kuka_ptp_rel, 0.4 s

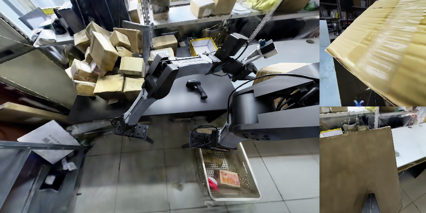R joints -99 72 69 -79 -69 -82, 124 -458 282, 91 -19 -36, -20 -98 1, 0. L joints -54 137 120 1 54 7, 257 -361 234, -33 -93 -16, -94 32 11, 0. Camera -86 -6 551, 44 13 -89, 15 -99 -7

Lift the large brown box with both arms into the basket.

R: PTP_REL {A1 -10.34, A2 17.56, A3 4.79, A4 0.63, A5 3.09, A6 -11.04}
L: PTP_REL {A1 -9.30, A2 13.70, A3 12.24, A4 5.24, A5 -8.09, A6 -3.79}
